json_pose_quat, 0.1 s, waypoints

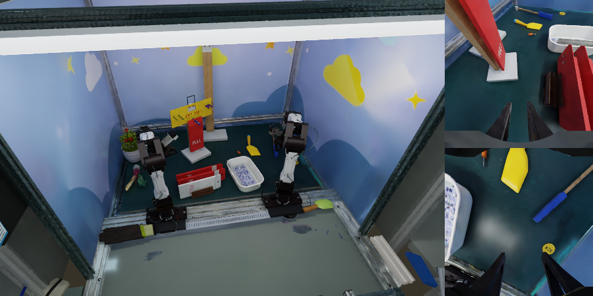R 294 -376 134, 20 15 -97, 54 -84 -1, 60. L 318 244 166, 36 -70 -62, -91 -41 -6, 26. Camera -795 143 1051, 77 -12 -62, -15 -99 0
{"right": {"position": [0.294, -0.376, 0.134], "rotation": [0.042, -0.952, -0.280, -0.119], "gripper": 0.060}, "left": {"position": [0.318, 0.244, 0.166], "rotation": [0.213, 0.747, -0.499, 0.383], "gripper": 0.026}}

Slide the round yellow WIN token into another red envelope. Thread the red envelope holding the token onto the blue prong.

{"right": {"position": [0.291, -0.417, 0.110], "rotation": [0.026, -0.968, -0.232, -0.089]}, "left": {"position": [0.289, 0.242, 0.167], "rotation": [0.191, 0.764, -0.522, 0.327], "gripper": 0.027}}
